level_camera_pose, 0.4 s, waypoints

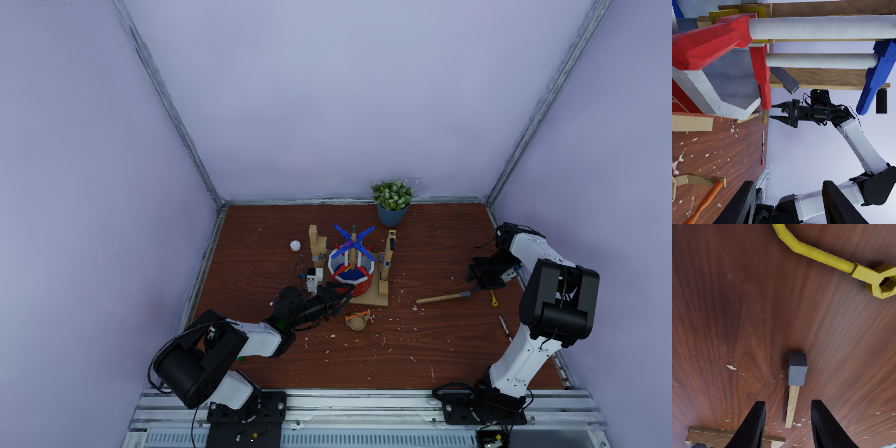R 416 837 426, -23 97 -1, 16 3 -99, 35. L 18 744 361, 88 12 46, 11 -99 6, 50. Camera 895, -2 77 64, 100 3 0
R604709357477597499516503401035 L505686340588512546511401506050

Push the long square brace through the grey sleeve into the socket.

R604710355476597497514500401035 L505686340588512546510401506050
